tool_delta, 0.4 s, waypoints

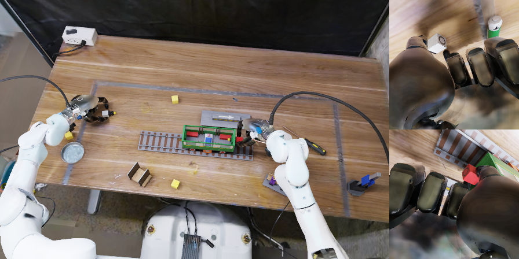R 161 1040 462, -53 84 -3, -17 -14 -97, 17, tips 37 -144 241, 38 -171 241, 32 -137 144, 51 -142 133, 63 -144 118. L -366 1119 618, 33 94 10, -12 -6 99, 36, tips -43 143 235, -44 190 236, -17 148 143, 1 156 132, 19 161 122. Camera 1135, 0 90 44, 100 0 0

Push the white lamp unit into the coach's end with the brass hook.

R500500500500500500483t500501500 L500501502500500501469t504509497i504488497
